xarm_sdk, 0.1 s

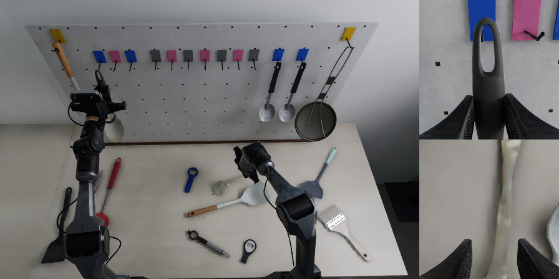R 429 -155 102, 19 2 -98, -87 -46 -18, 39. L 544 334 474, 100 0 -5, 0 -100 0, 26. Camera -115 23 1181, 54 -3 -84, -4 -100 1
right.set_servo_cartesian([428.6, -155.1, 101.5, -169.8, -4.2, -63.1])
right.set_gripper_position(335)
left.set_servo_cartesian([543.8, 334.1, 473.9, 178.7, -87.2, 1.4])
left.set_gripper_position(221)

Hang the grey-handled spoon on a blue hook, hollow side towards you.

right.set_servo_cartesian([426.8, -152.5, 85.2, -173.5, -4.0, -64.9])
right.set_gripper_position(347)
left.set_servo_cartesian([543.9, 337.8, 478.2, 177.8, -88.4, 3.3])
left.set_gripper_position(0)
